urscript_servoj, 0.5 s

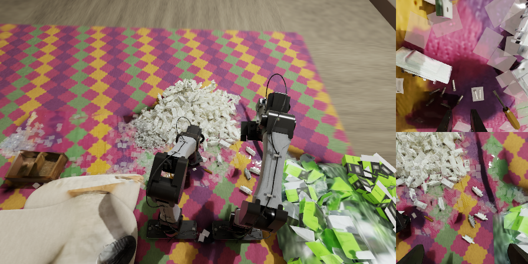R joints -13 78 98 -84 -6 -10, 277 -178 305, 46 0 -89, -2 -100 -1, 92. L joints -14 93 55 -51 0 -41, 264 68 40, 3 -1 -100, 45 -89 2, 21. Camera -187 47 986, 57 -1 -82, 1 -100 2
servoj([-0.2280, 1.3533, 1.7161, -1.4672, -0.1083, -0.1785]) # right
rq_move(0) # right
servoj([-0.2407, 1.6166, 0.9660, -0.8857, 0.0037, -0.7106]) # left
rq_move(196) # left

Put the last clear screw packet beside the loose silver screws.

servoj([-0.2830, 1.6486, 1.0135, -0.8787, 0.0076, -0.9082]) # left
rq_move(197) # left
